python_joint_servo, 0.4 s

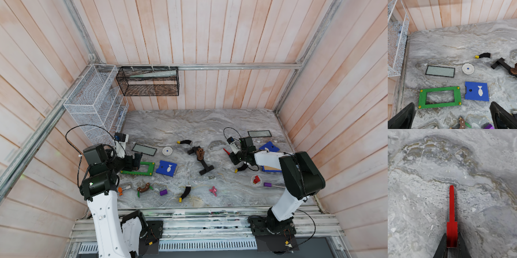R joints 15 99 46 -2 -10 -15, 371 -175 14, 49 31 -81, 54 -84 0, 11. L joints 23 46 60 -53 27 21, 248 327 275, 81 -14 -58, -18 -98 -1, 92. Camera -117 59 880, 63 -1 -78, -2 -100 0
right.servo_j([0.264, 1.734, 0.797, -0.030, -0.169, -0.261])
right.gripper.move(0.011)
left.servo_j([0.410, 0.809, 1.039, -0.920, 0.471, 0.363])
left.gripper.move(0.092)

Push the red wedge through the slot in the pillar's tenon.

right.servo_j([0.262, 1.683, 0.895, -0.229, -0.194, -0.334])
right.gripper.move(0.000)
left.servo_j([0.334, 0.863, 0.977, -0.860, 0.568, 0.454])
left.gripper.move(0.087)
